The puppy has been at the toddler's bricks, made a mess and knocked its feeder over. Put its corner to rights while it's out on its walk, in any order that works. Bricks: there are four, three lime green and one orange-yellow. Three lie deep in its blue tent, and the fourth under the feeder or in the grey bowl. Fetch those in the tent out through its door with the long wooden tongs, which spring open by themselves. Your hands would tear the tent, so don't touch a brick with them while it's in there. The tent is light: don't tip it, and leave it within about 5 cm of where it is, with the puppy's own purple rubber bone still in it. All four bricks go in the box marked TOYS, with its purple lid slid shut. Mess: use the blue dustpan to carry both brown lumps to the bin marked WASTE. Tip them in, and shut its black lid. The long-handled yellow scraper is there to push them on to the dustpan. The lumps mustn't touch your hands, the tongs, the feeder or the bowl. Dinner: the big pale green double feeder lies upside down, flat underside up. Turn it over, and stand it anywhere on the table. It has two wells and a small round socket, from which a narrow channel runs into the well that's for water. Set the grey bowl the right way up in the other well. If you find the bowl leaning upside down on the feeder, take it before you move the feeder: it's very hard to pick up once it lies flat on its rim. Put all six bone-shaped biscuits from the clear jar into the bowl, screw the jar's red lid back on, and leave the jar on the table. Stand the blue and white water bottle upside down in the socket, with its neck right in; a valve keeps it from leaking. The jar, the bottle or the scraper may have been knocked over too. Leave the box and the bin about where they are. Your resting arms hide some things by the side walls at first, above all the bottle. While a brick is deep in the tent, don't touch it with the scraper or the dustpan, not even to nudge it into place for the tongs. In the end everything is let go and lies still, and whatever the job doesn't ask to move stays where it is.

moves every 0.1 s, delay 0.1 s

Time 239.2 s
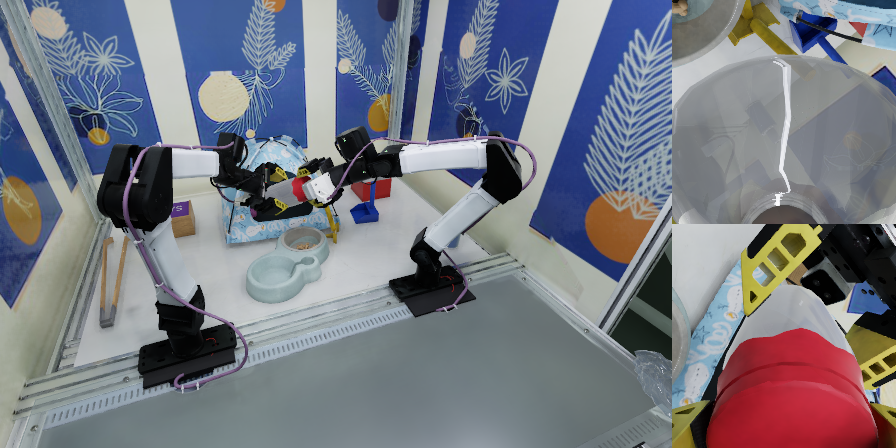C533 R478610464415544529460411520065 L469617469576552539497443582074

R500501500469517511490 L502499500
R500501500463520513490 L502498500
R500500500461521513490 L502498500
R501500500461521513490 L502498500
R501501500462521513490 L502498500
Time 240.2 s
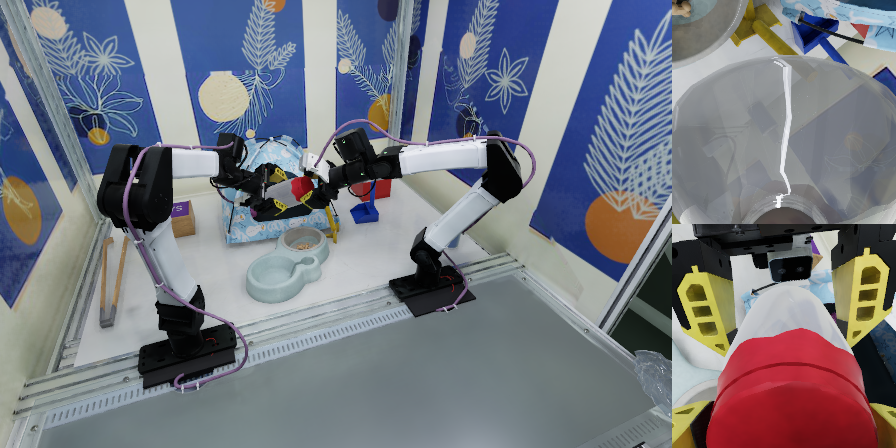C533 R478610464416544531507452587065 L469617469576553539497444583074

R502501501476514507490 L503497501
R502501501479512506490 L503497501
R502501501481511505490 L502497501
R502500501483510504490 L502497501
R502500501485509503490 L502497501
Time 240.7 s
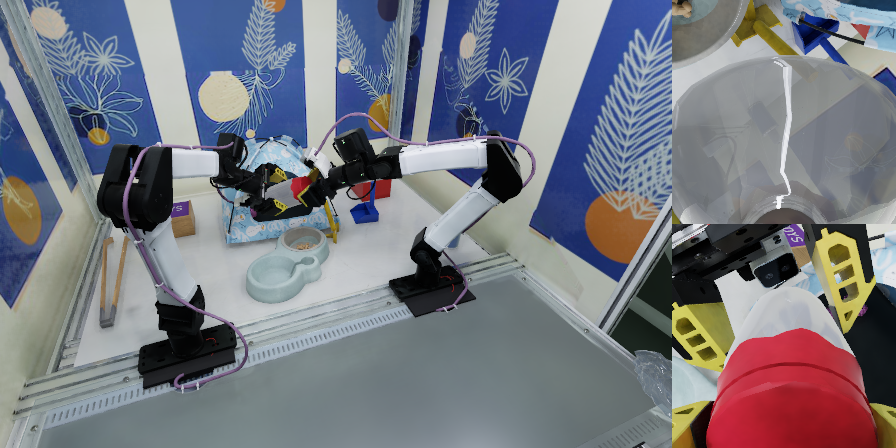C533 R478610464416544532524477594065 L469617469575553539497444583074

R502500501486508503490 L502497501
R502500501486508503490 L502497501
R502500501488507502490 L502497501
R502500501489506502490 L502497501
R502500501491505501490 L502497501
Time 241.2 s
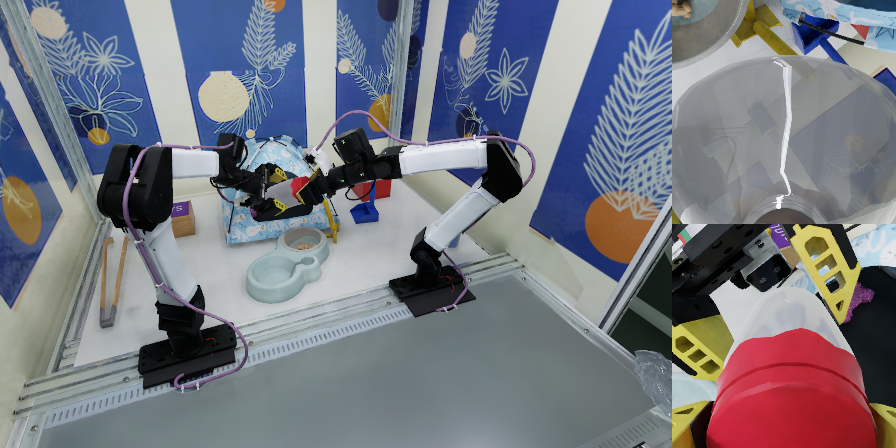C533 R478610464416544532532492594065 L469617469575553539497444583074

R502500501492505501490 L502497501
R500500500500500500490 L502497501
L502496502
L502496502
L502496502
L502496502502501500520
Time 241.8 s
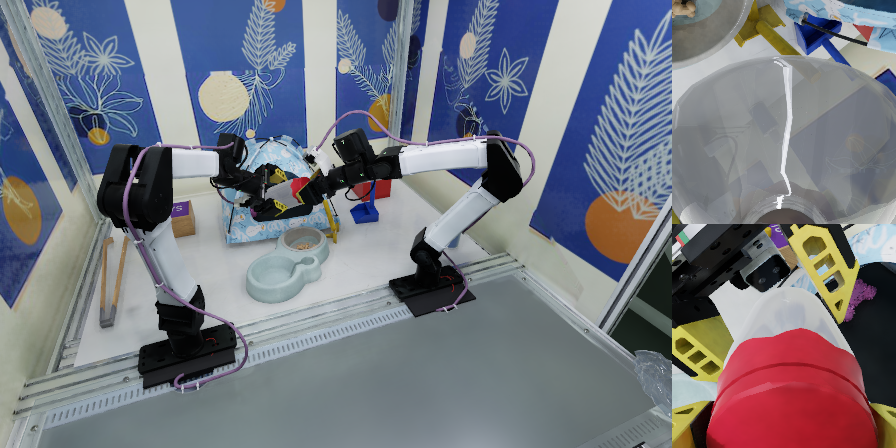C533 R478610464416544532533494594065 L469617469575553538497445583074

L502496502502501500520
L502496502502501500516
R501497501 L494501503
R501495502 L491503504499497502500
R501495502 L492504503499497502500
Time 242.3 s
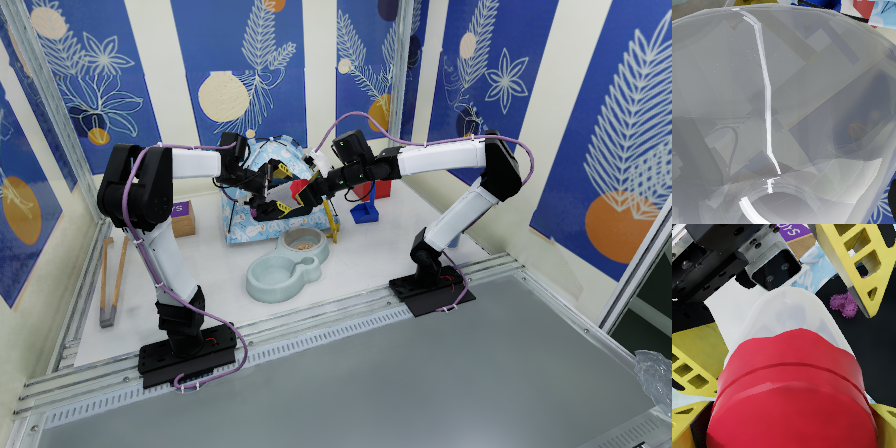C533 R477611463417546531532494594065 L472615468578550537498442582092

R501495501 L493504503499497502500
R501495501 L494504503498497502500
R501496501 L494504502498498502500
R501496501 L496504501498498502500
R501496501 L497505501
R502497501 L497505500
R501498500 L498504499
